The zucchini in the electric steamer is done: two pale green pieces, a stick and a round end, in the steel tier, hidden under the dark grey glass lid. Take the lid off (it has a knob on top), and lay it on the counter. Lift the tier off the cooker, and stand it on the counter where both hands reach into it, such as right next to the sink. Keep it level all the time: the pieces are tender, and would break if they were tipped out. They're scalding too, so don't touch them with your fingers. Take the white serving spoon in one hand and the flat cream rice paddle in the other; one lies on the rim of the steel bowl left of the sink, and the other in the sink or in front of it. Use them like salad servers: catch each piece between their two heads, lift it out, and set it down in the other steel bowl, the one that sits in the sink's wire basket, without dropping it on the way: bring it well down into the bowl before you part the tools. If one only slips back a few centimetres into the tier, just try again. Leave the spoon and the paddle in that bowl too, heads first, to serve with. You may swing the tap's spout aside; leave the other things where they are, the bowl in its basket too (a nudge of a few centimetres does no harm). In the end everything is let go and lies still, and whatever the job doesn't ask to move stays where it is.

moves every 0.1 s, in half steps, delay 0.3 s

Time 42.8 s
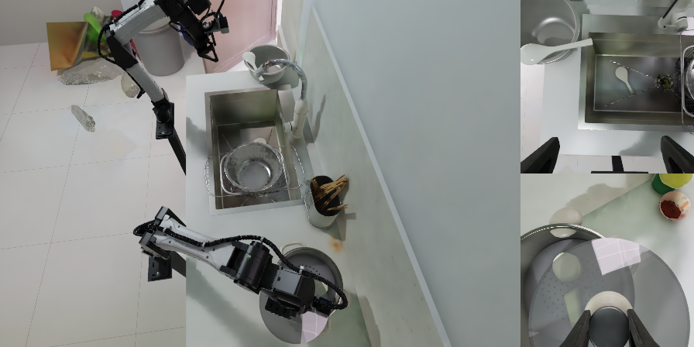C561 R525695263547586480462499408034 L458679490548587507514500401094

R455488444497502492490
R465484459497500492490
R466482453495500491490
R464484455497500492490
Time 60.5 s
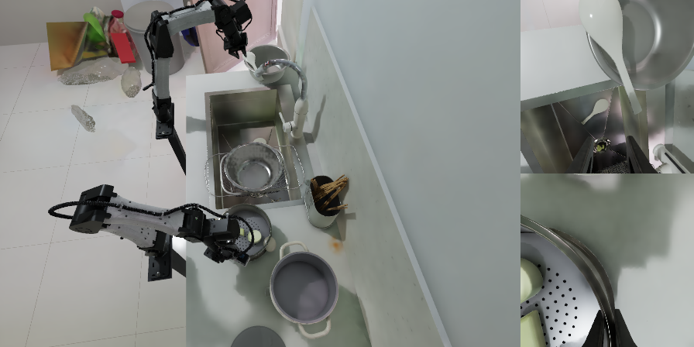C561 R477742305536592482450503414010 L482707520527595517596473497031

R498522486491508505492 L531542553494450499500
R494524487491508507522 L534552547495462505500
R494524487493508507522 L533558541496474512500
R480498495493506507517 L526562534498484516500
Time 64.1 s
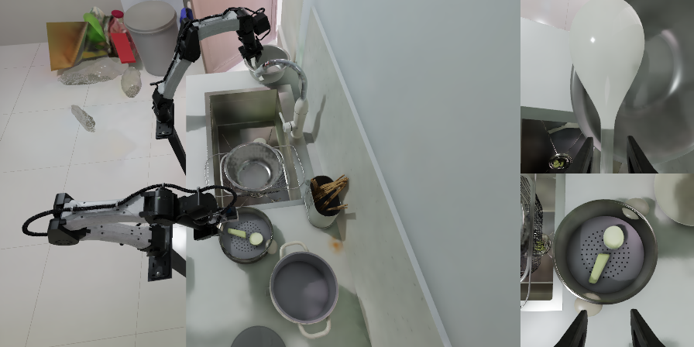C561 R469717322549587506514499401040 L494726533514597518591481536031

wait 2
L500504500500502502492
L502510500500504502492
L502512500500504502495
L504516501501506504500
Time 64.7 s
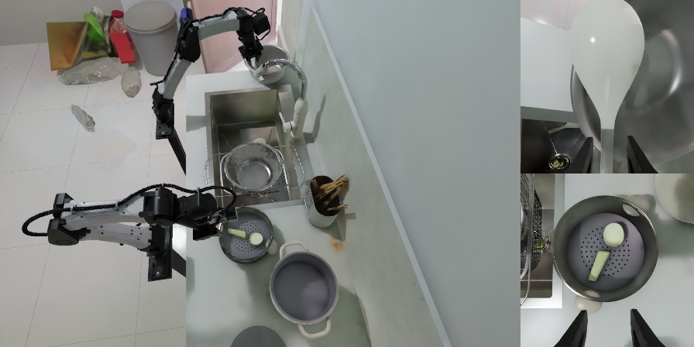C561 R469717322548588506514499401040 L494726533514597518591481536029

L504520501501508504500
L506516501501508504500
L506516501504508503500
L508516503504508501500
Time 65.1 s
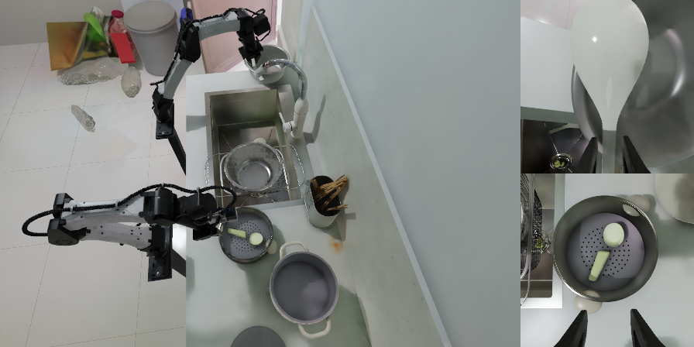C561 R469717322548588506514499401040 L493728533513598518592482536023

L507516505504506501500
L511512506504506499500
L500500500500500500500
hold
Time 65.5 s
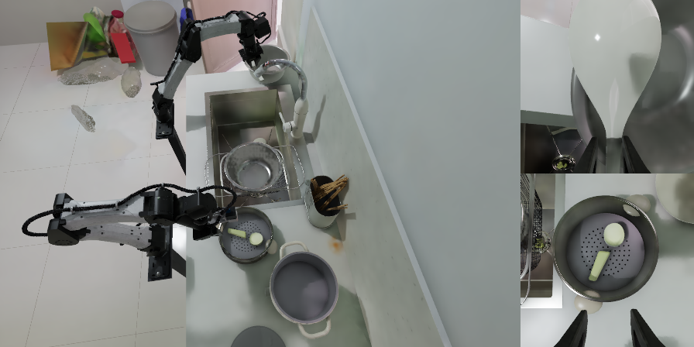C561 R469717322548588506514499401040 L493731533511598517592484535023

L500498500
L500496500
L500494500
L502492500
L502490500
L502488500
L502486500
L502486498
L508486501502502498500
L514486504502506498500
L515486506502506500500
L510492503
L502496498
L497498496
L499500496
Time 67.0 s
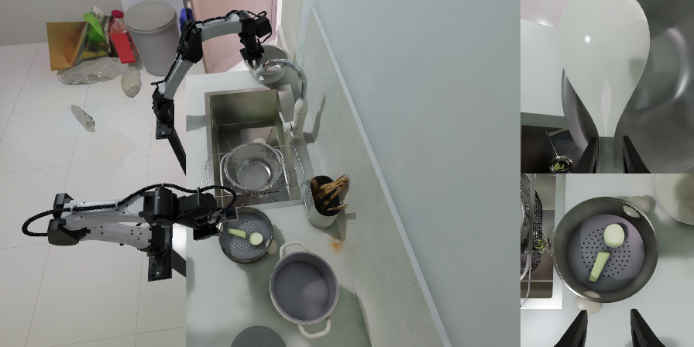C561 R469717322548587506514499401040 L495730534512598518592482535023

L499500496
L499500496
L499500496
L499500496
L499500496
L499500496
L499500496
hold
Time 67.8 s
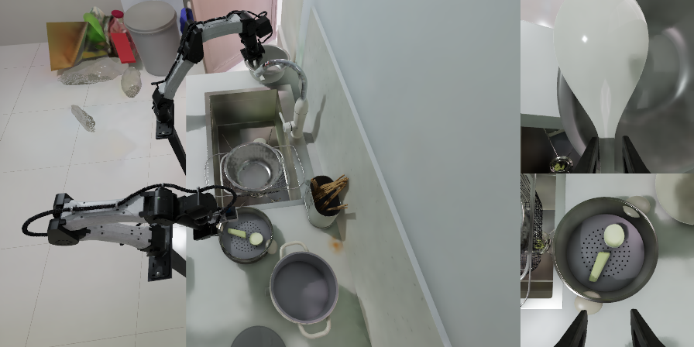C561 R469717322548587506514499401040 L495730534512598517592483534023

hold
hold
hold
hold
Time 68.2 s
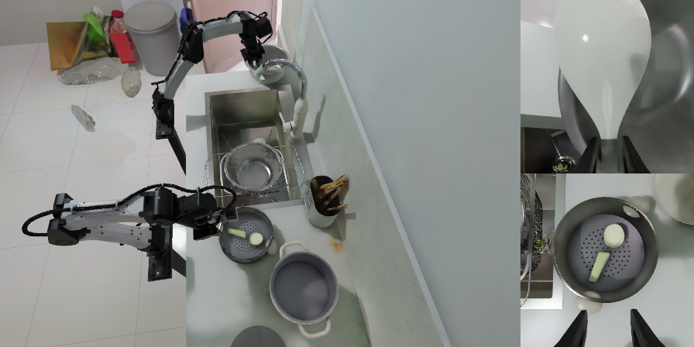C561 R469717322548587506514499401040 L495731534511598517593484533023

hold
hold
hold
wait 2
L504502503
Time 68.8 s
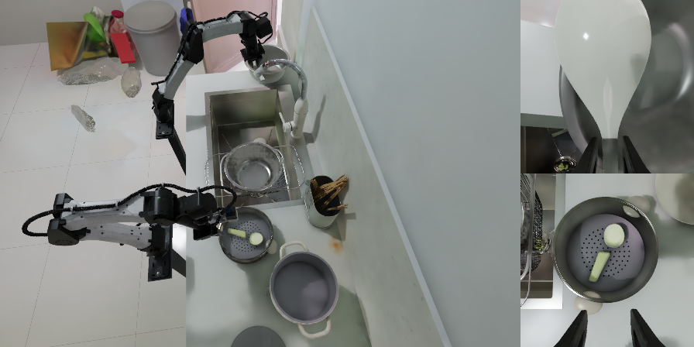C561 R469717322548587506514499401040 L495731534511598517593484532023

L504504503
L504504503
L504502503
L504502503500500498477
L504502503500500498477
L504502503500500498487
L504502503500500498487
L504502503500500498487
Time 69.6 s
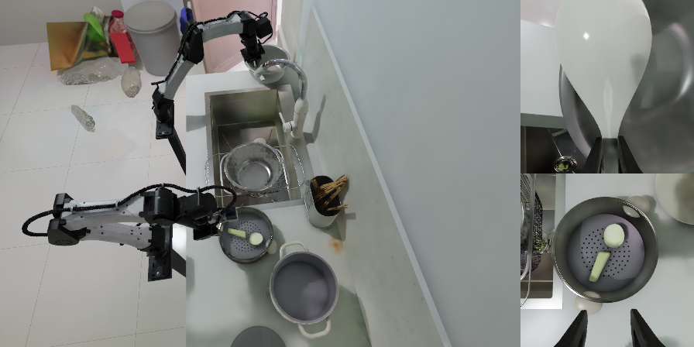C561 R469717322548587506514499401040 L495731534511598517593484532014

L504502503
L504502503
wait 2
R497496520495480493500 L498484500
R495490542490460485500 L496468499
R492486558485444478500 L487442494501500492490
R490486559479438473500 L474420486504500486490
R486496557477436473500 L452410453502510486490
R487506553473436474500 L447386430503520480490
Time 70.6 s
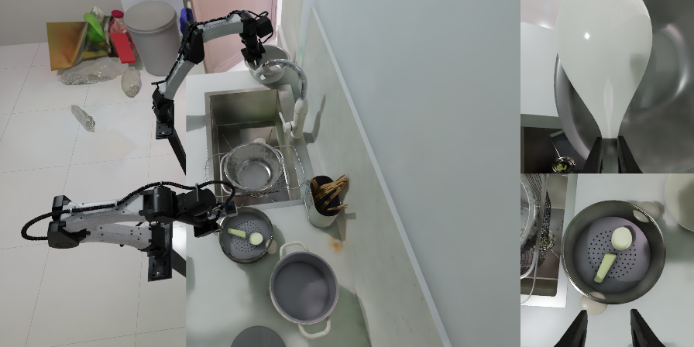C561 R469716326550586510524497403040 L496730534512598518593483532014

R489508551471438472500 L457382398499536478490
R491504551472438470500 L469396369497550479490
R493502552472438468500 L474428345492558483490
R495500552472438466500 L473452337488558486490
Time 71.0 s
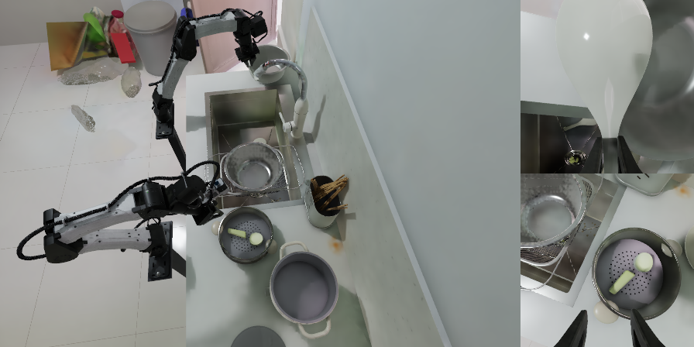C561 R467712338556579523553486417040 L487725528510598515595485529014

R493500554472438464500 L471462341486556484490
R493500556473438462500 L470460345485552480490
R490498557473438462500 L466462344483552476490
R490498557475440460500 L466464342481552473490
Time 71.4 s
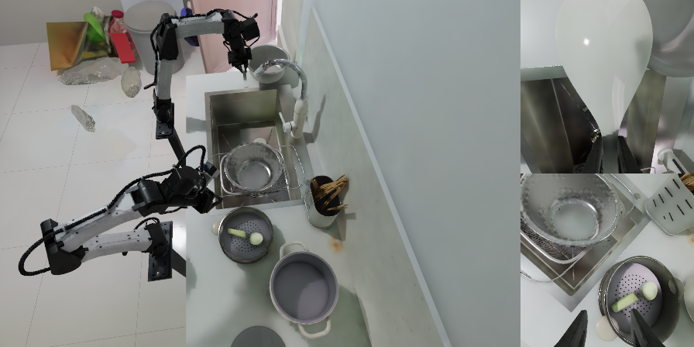C561 R465711348558574534574470440040 L483718505516598508599484503014

R490498559475440460500 L464468342480552471490
R490502559473440460500 L464474342478552471490
R488502561473440458500 L462476344473552472490
R487504565473440458500 L462476344471554474490
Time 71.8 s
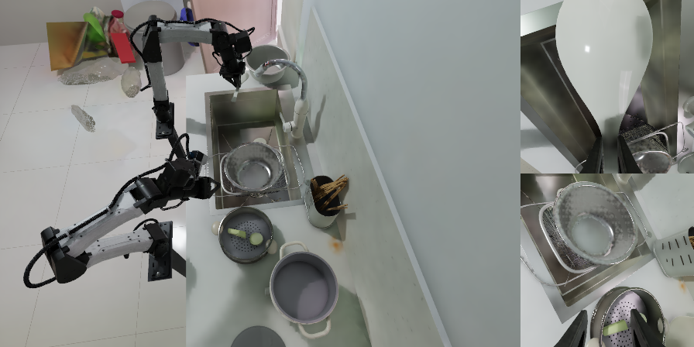C561 R462708359557568546582452469040 L476717481520598495595479478014

R485506567475438458500 L464476344467556475490
R485504567475438458500 L463474340465560475490
R483500566477438457500 L467470338462562479490
R478496572480436455500 L471464335458566480490
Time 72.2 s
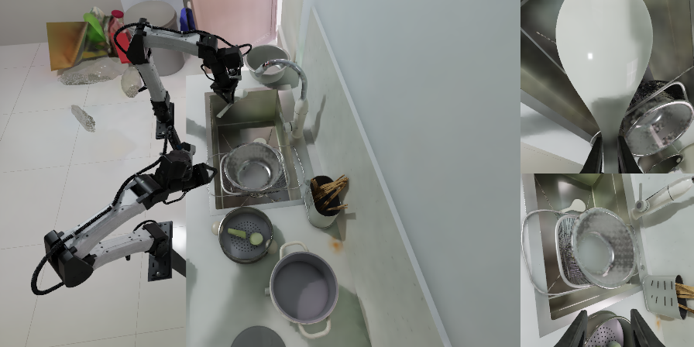C561 R459706369553563557576436500040 L470719458522595479585471456014

R476490576482436453500 L492460333458568484490
R476482577484434454500 L506464333457572488490
R477478580486434452500 L540472338459570493490
R477472582488434452500 L561472345459568493490
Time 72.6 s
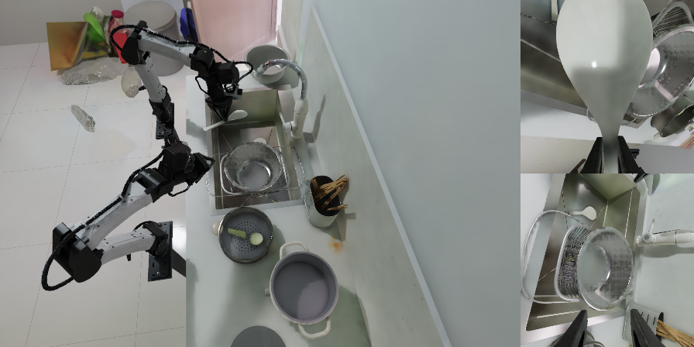C561 R457708379546562563560426529040 L465719434517590460566459437014

R484474558495452463500 L546466393465548493490
R489480535499468476500 L512464439474530495490
R496484516502484484500 L483460476482516498490
R499488510503490490500 L482458484484510498490
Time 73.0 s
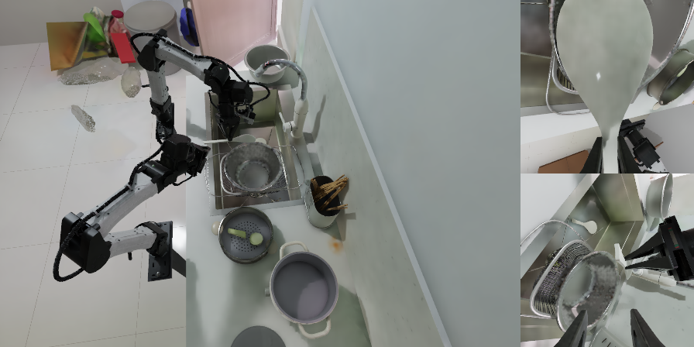C561 R453708390537561570533421551040 L473721411501583444543449425014

R499488508503492492500 L484458486486508498490
R499490508503492494500 L486458486486508498490
R499492506503494496500 L487462488488506498490
R499494504 L491468493490504497490
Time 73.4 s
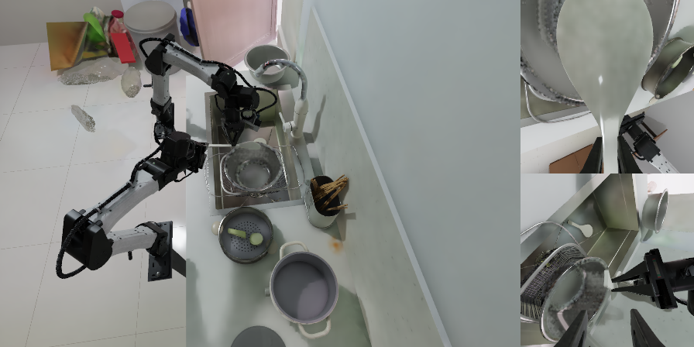C561 R452706393536559572524419554040 L475721407498581441537446425014

R500496502 L492476497494502497490
L494482499
L498486500
L500494500
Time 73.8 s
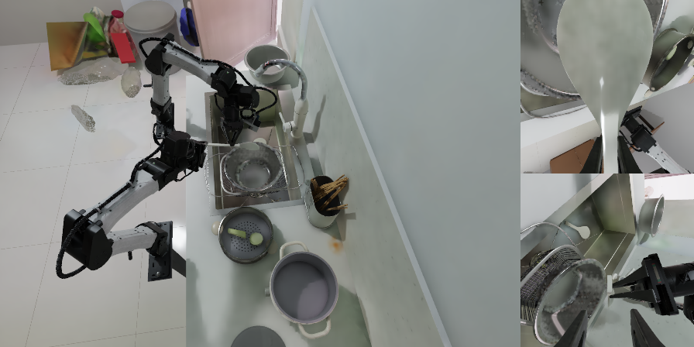C561 R452706394534558574521418554040 L474718405495578437535443426014

hold
hold
hold
hold
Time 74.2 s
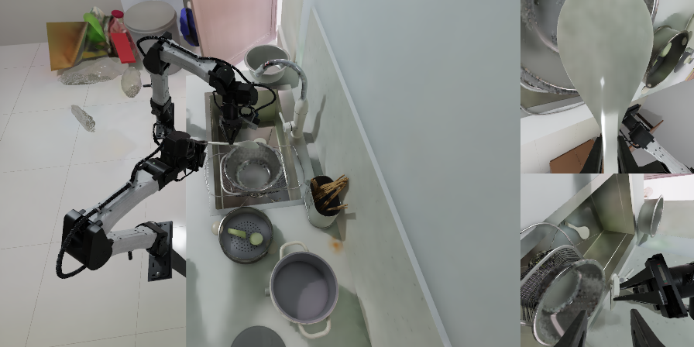C561 R452705394534558574520418554040 L473716405496577436534441427014

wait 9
R510508515
R518512533498502500500
R518514533
R516516532
R514512528
R514510530
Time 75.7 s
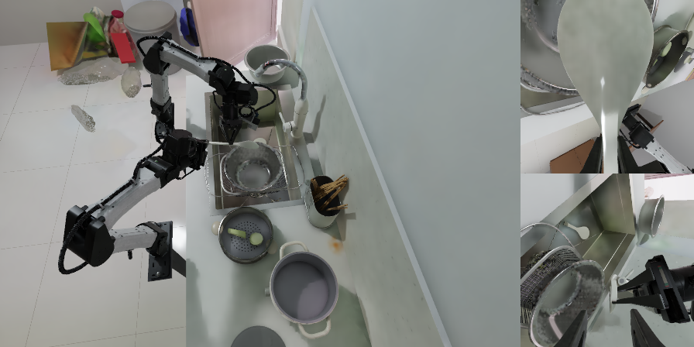C561 R453706395534558574521419554040 L473716405496577436534441427014

R511508524
R507508521
R506506519
R508510519
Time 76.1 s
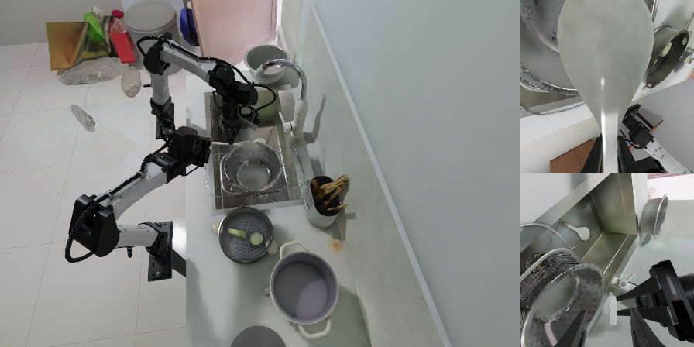C561 R455709400534559573521419555040 L473716405496577436534441427014

R508512519
R508512519
R506510517
R504506513
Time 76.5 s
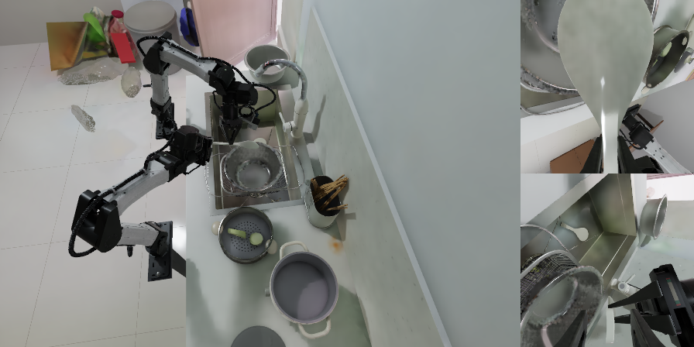C561 R456710402534559574521419555040 L473716405496577436534441427014

R503504510
R501502508500502498460
R501504506500502498460
R499504504498502500483
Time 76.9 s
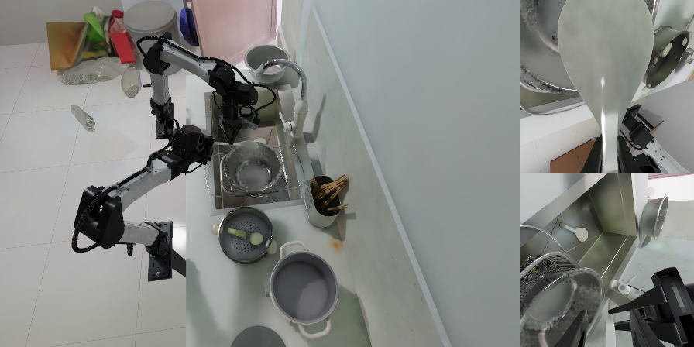C561 R457711404534558574520419555040 L473716405496577436534441427014

R501504506
R501504504
R501504504
hold
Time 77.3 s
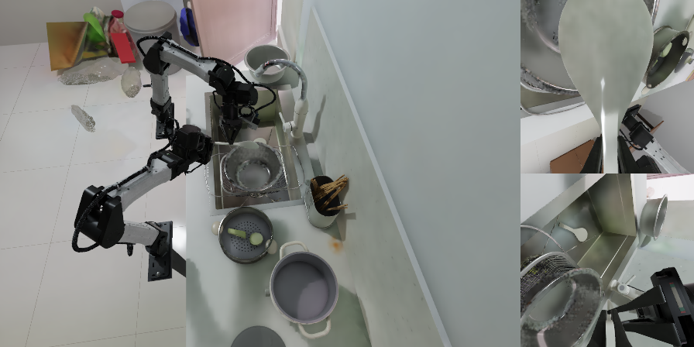C561 R457711404534558574521419555004 L473716405496577436534441427014

hold
hold
hold
hold
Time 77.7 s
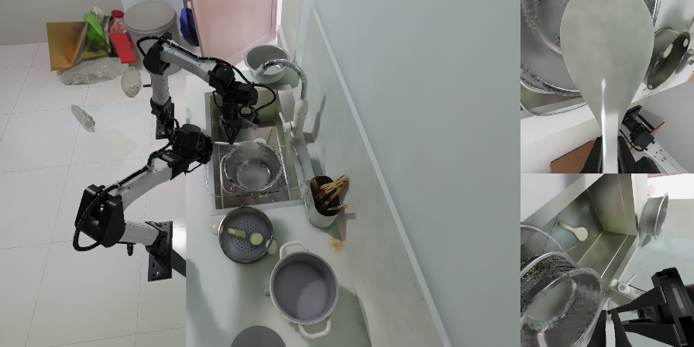C561 R457712404535558573521419555004 L473716406497578437534442426014

L498500498498500502527
L498498498498500502527
L498498498498500502521
R500494498
R500492498
R500492498
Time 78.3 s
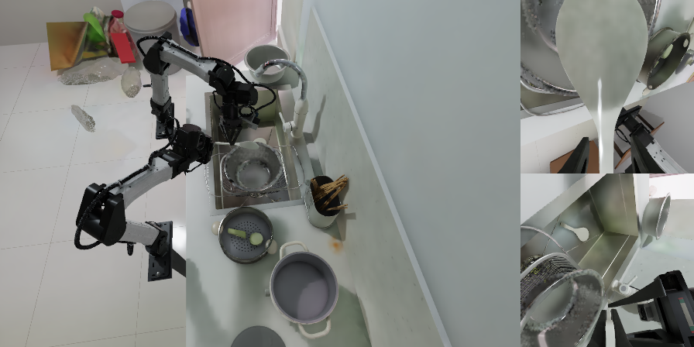C561 R457713405534559573521420556004 L473716406497578437535442426039

R500492498
R500492498
R500492498 L499476526502500500500
R500492498 L495450552504500501500
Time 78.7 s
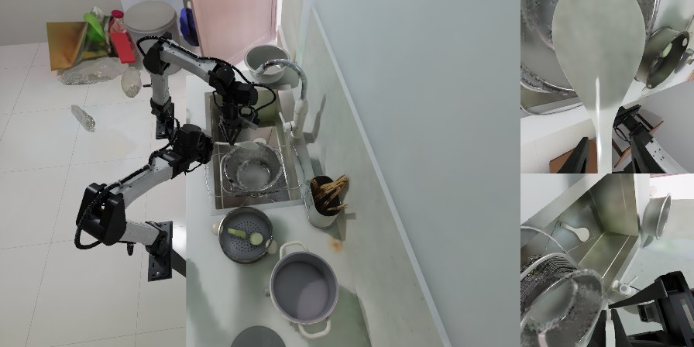C561 R457713405534559573521420556004 L473716405496577436535441427039

R506478467513514510497 L467470584526504503500
R515462435525528522497 L438502607546508506500
R520456410534538533497 L427552624562510504500
R522476396535542543497 L432584634568508501500
R515500401532540551497 L466610639567502497500
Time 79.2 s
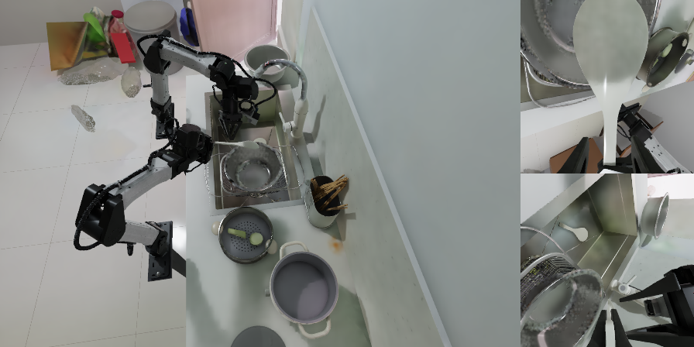C561 R457710404536557574522418552004 L472713411495579439537445425039

R508516406529538556497 L498622635562498490500
R506520408531538559497 L536624628553492479500
R506520410533538559497 L557624618546490470500
R506520412535538559497 L574624611541486467500
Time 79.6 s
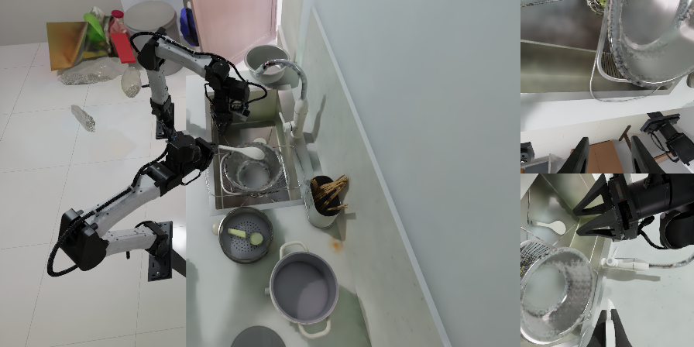C561 R463697391547543577537411527004 L462723424489591460537466413039

R505522416535536559497 L585626606539482465500
R505526418535536559497 L591632603537480467500
R503528420537536559497 L589638603536478470500
R500530423539536560497 L592636601536476472500
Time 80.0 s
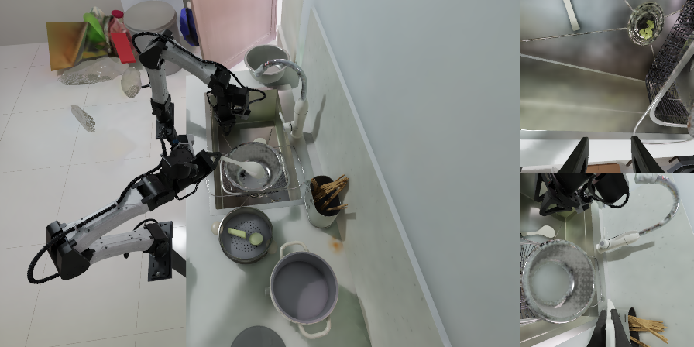C561 R468689374558536574558418494004 L465743441497598479542482411039

R500528425541536560497 L594632599538474475500
R499528427543536558497 L593632593539474477500
R499524427543536556497 L589632588539476481500
R497518431546536552497 L577616573533480482500
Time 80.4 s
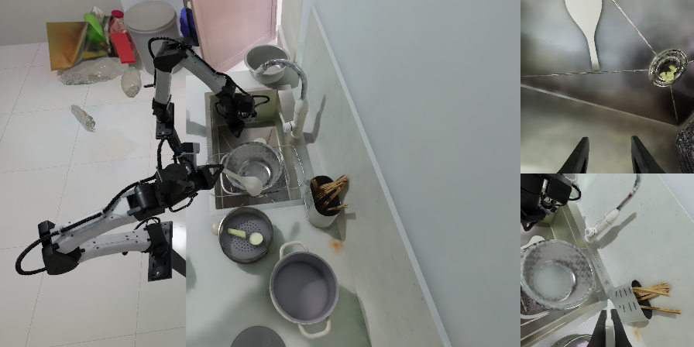C561 R472685360567532567566434464004 L475764453506599491550489414039

R495510433548536551497 L569598560527484481500
R494504435548536547497 L551584545522490483500
R494502435551538545497 L539582537518492486500
R494510437551538545497 L528586534515494490500
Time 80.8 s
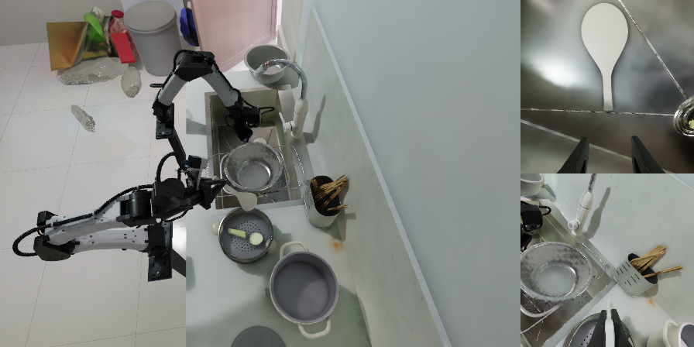C561 R474685348574533558566455440004 L481784460508600503556498417039

R494514439551538545497 L522588531515494490500
R494518439551538543497 L520560531515494492500
R496522439553538543497 L520532531513494492500
R498530439555538544497 L522510531513494492500
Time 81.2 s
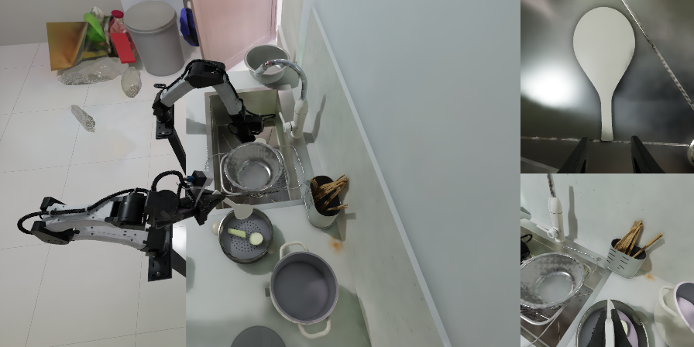C561 R475682334583533545552483416004 L485799462511599506558499418039

R500536439555538546497 L522504531513494492500
R500542437555538546497 L514506532513494494500
R500546437555540544497 L510508532515494496500
R498552435557540544497 L508508529513494496500
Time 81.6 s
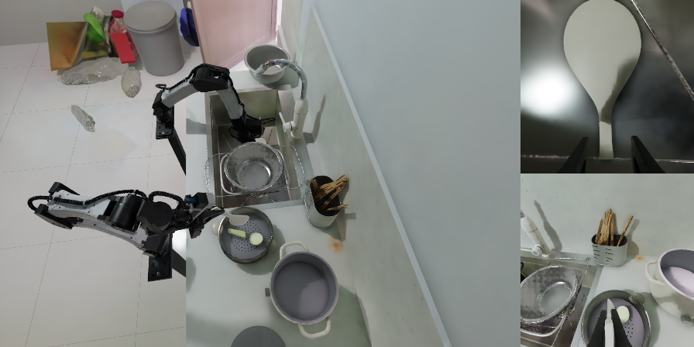C561 R475681321588536532531508405004 L486804462513599506558498418039

R498558437557540542497 L503508521510496497500
R496562435557542542497 L498506512506498499500
R496568435557542542497 L497502506
R493552461544528530497 L496502501
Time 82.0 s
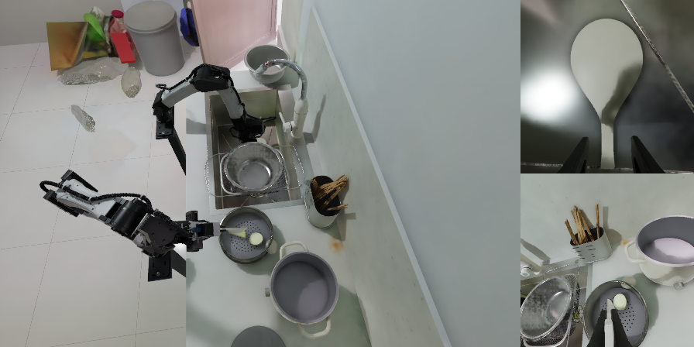C561 R477684309588544519504532405004 L488804465515598511559500419039

R492536487532514520497 L494502499
R491524507521502513497 L494502499
R490516511515500508497 L494502499
R490516511515498508497 L494502499
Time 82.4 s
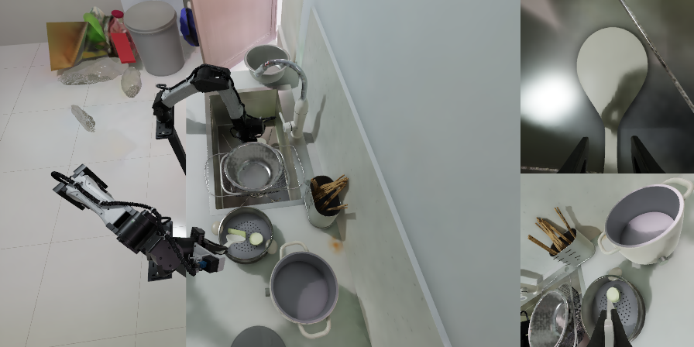C561 R478691298583555511479549415004 L488804466516598513560501420039

R492516511515498508497 L494502499
R493514509513498508497 L494502499
R495512507509498505497 L494502499
R497506504 L494502499
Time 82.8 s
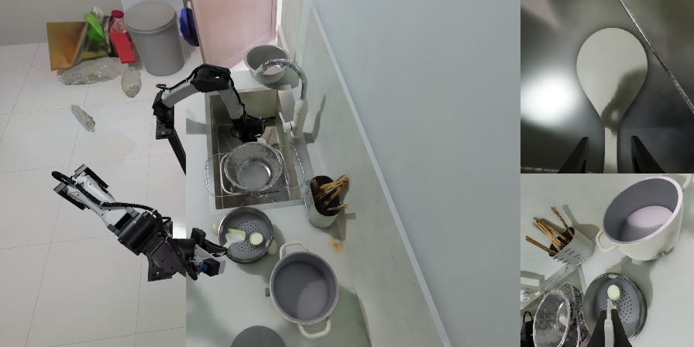C561 R477692298582556512477552417004 L488804466516598513560501420039

L494502499
L494502499
L494502499
L494502497
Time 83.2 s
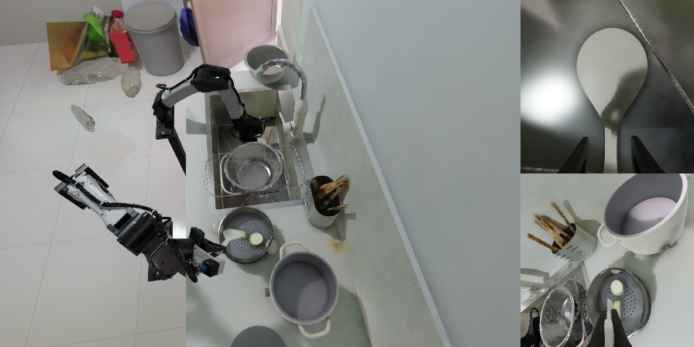C561 R476693299581557515477555419004 L488804466516598513560501420039

L496500497
hold
hold
hold
